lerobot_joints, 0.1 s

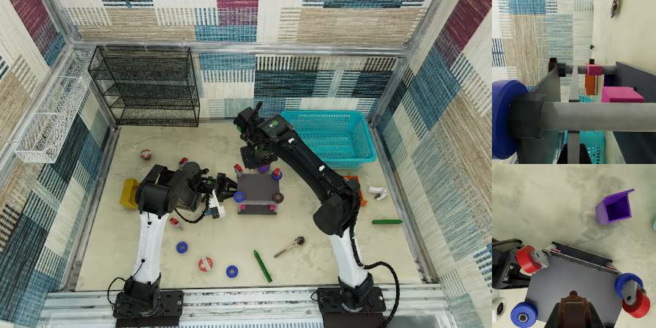R joints 40 124 133 -81 8 23, 381 -20 201, 30 8 -95, 26 -96 0, 19. L joints -17 135 58 78 83 91, 346 24 81, -18 -98 0, 1 0 -100, 6. Camera -168 33 982, 57 -3 -82, -2 -100 1
{"right_j1.pos": 39.6, "right_j2.pos": 124.0, "right_j3.pos": 132.6, "right_j4.pos": -81.1, "right_j5.pos": 7.8, "right_j6.pos": 22.9, "right_grip.pos": 21, "left_j1.pos": -17.2, "left_j2.pos": 135.0, "left_j3.pos": 57.8, "left_j4.pos": 77.7, "left_j5.pos": 83.4, "left_j6.pos": 90.9, "left_grip.pos": 6}

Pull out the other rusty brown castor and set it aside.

{"right_j1.pos": 33.5, "right_j2.pos": 123.2, "right_j3.pos": 129.2, "right_j4.pos": -74.2, "right_j5.pos": 5.1, "right_j6.pos": 16.3, "right_grip.pos": 0, "left_j1.pos": -17.4, "left_j2.pos": 135.4, "left_j3.pos": 57.0, "left_j4.pos": 77.0, "left_j5.pos": 81.7, "left_j6.pos": 91.2, "left_grip.pos": 0}
